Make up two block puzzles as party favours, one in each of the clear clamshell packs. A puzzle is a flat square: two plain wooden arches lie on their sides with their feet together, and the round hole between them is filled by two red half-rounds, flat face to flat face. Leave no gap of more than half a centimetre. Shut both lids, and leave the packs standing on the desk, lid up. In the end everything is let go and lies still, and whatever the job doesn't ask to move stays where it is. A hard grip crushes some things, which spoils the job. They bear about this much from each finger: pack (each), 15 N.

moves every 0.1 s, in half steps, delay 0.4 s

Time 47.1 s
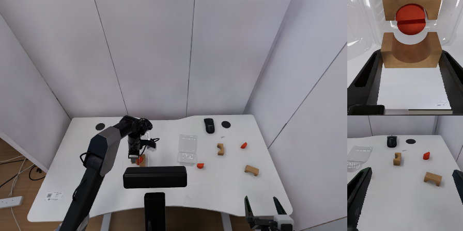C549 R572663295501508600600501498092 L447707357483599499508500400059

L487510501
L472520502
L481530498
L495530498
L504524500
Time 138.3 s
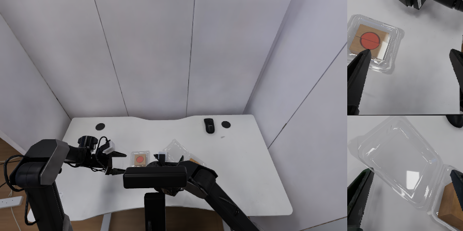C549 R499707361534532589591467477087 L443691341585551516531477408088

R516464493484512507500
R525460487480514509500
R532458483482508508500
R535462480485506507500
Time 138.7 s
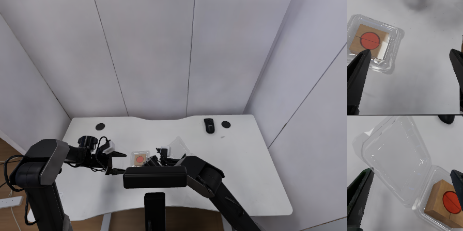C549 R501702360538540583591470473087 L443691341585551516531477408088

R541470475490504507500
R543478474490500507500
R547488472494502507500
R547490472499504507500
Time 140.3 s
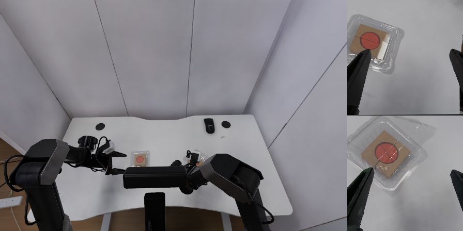C549 R529702341538563568592480467087 L443691341585551516531477408088

R508520494
R506518495
R505518496
R504512498
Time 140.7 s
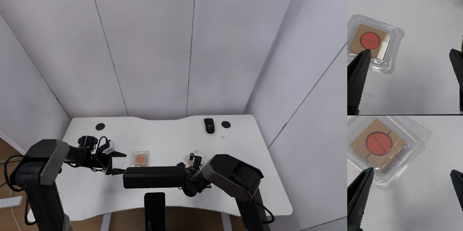C549 R532705339537564568593481467087 L443691341585551516531477408088

R502512499
R500512500
R501510497
R501506497
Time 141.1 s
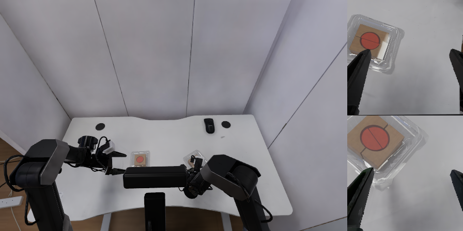C549 R533708339537564567592481467087 L443691341585551516531477408088

hold
hold
R500492500
R498482501
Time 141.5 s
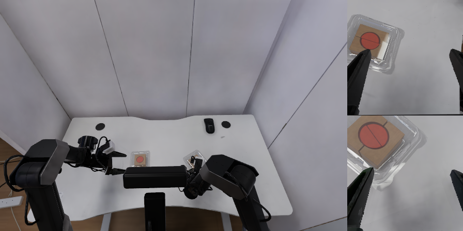C549 R533709339537564567592480467087 L443691341585551516531477408088

R499474503499502503500
R501472506502504504500
R505482511501506502500
R508492514500508500500
R509496516500510500500
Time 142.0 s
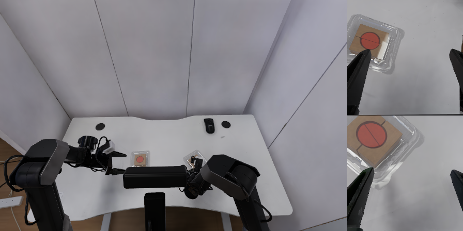C549 R533707338538564566592480467087 L443691341585551516531477408088

R510500513500508500500
R510500513500508500500
R508498514500508500500
R504498509
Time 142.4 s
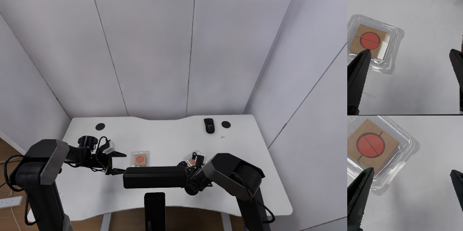C549 R534705340540565565591481463087 L443691341585551516531477408088

R502500505
R501500502
hold
hold
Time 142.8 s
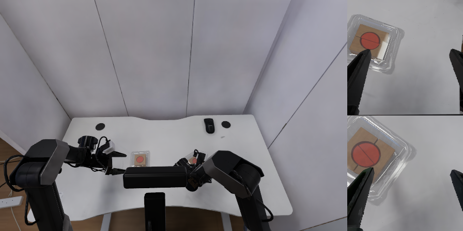C549 R536705343543565563589481459087 L443691341585551516531477408088

hold
R501506502
R501514502502502499500
R503518501
R502514499
R504508498
R502508499
R502510499
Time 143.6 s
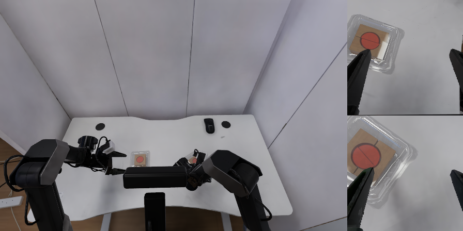C549 R536707343543565563589481458087 L443691341585551516531477408088

R501512497
R502508499
R502504499
R501504497
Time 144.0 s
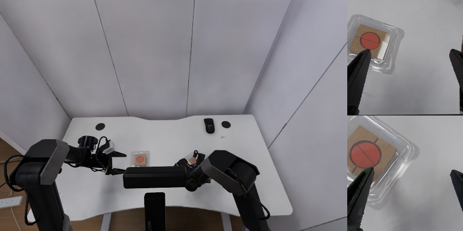C549 R536708343543565563589481458087 L443691341585551516531477408088

R503504497
R501504497
R503504497
R501504497
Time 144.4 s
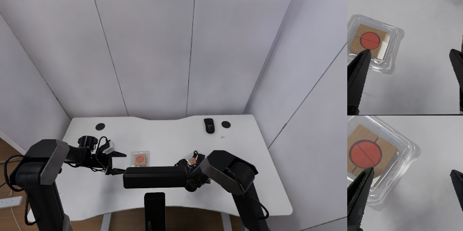C549 R536709343544564563589482458087 L443691341585551516531477408088

hold
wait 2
R499488498
R499474498
R497452497
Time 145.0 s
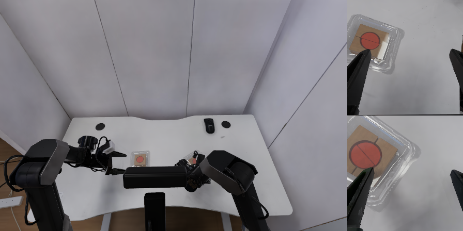C549 R536709343544564564589482457087 L443691341585551516531477408088

R490432498
R472414482504500505500
R461408463
R468438477
R483472497
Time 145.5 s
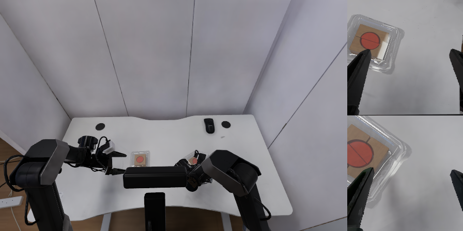C549 R537703341546565561588478457087 L443691341585551516531477408088

R495492504
R497494503
R499494503
R499492503
